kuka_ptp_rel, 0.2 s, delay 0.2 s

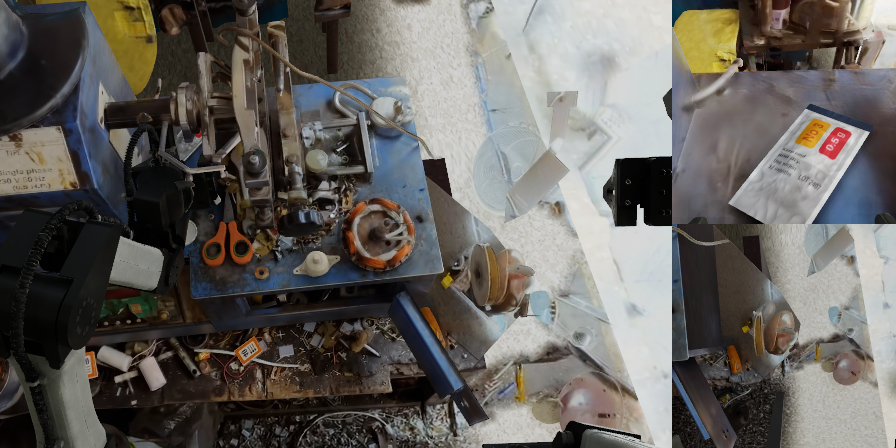R joints -13 78 99 -84 -6 -11, 278 -354 301, 45 0 -89, 0 -100 0, 94. L joints -13 121 45 53 -14 -7, 487 239 23, 92 4 -39, 4 -100 1, 73. Camera -10 6 904, 39 -2 -92, -3 -100 1

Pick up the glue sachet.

L: PTP_REL {A1 0.10, A2 0.55, A3 1.21, A4 -0.06, A5 -0.06, A6 0.08}
L: GRIP(73.8)
